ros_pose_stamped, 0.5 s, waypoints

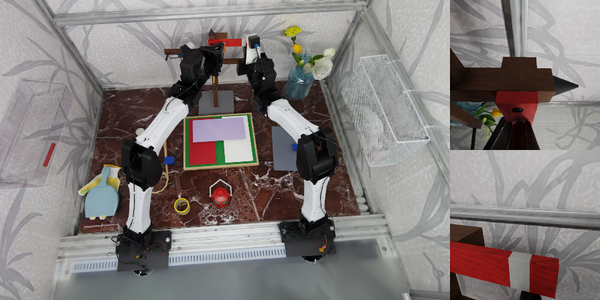R 591 -110 358, 98 20 9, 20 -98 0, 0. L 572 -24 385, 86 -52 0, 0 0 100, 12. Camera -135 4 987, 45 -2 -89, -7 -100 -1
right_pose: {position: {x: 0.5909, y: -0.1102, z: 0.3579}, orientation: {x: -0.672, y: -0.070, z: -0.733, w: 0.075}}
right_gripper: {position: 0.0000}
left_pose: {position: {x: 0.5719, y: -0.0241, z: 0.3850}, orientation: {x: 0.615, y: 0.349, z: 0.347, w: 0.616}}
left_gripper: {position: 0.0123}

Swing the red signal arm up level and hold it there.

right_pose: {position: {x: 0.5891, y: -0.1098, z: 0.3557}, orientation: {x: -0.673, y: -0.072, z: -0.732, w: 0.074}}
left_pose: {position: {x: 0.5715, y: -0.0223, z: 0.3834}, orientation: {x: 0.619, y: 0.349, z: 0.348, w: 0.612}}
left_gripper: {position: 0.0342}
